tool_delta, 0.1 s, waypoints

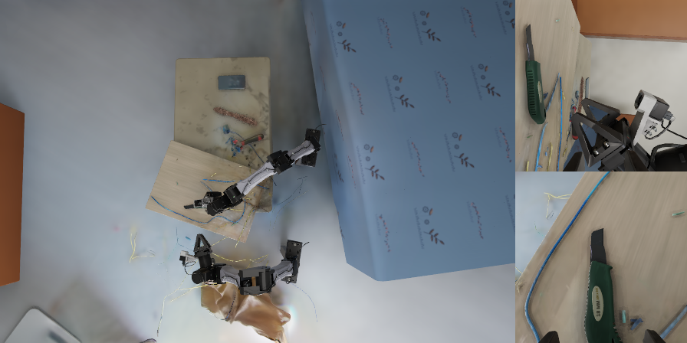R -253 1398 37, -69 72 -5, -8 0 100, 62. L -274 1355 -122, -27 8 96, -7 -100 7, 31. Camera 1496, 0 99 14, 100 0 0

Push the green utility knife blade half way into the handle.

R504501480501499499499 L500500500500500500499
